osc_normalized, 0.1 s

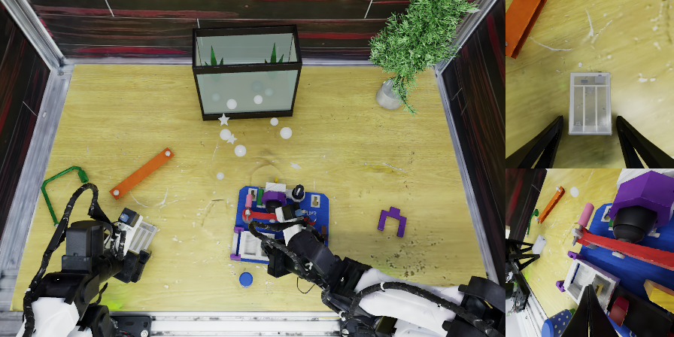R 183 -44 45, 44 63 -64, 32 -77 -55, 0. L 181 265 14, 47 -20 -86, -39 -92 0, 70. Camera 4 -5 857, 42 -1 -91, 0 -100 1

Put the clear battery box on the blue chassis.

[0.000, 0.000, 0.000, 0.000, 0.000, 0.000, 1.00, 0.001, 0.001, -0.003, 0.000, 0.000, 0.000, -0.49]
